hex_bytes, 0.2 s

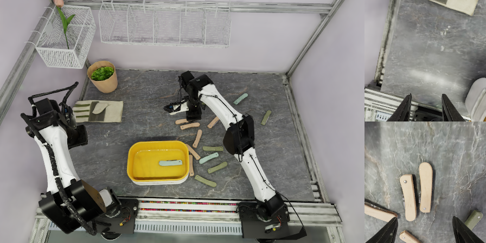R 53 864 513, -12 99 3, -17 -5 98, 72. L -376 748 318, -7 97 22, 96 0 29, 40. Camera 936, 2 88 48, 100 -2 0

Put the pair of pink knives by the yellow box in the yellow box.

8038098007EA7F97F53BE8088007FC8058097FD93E
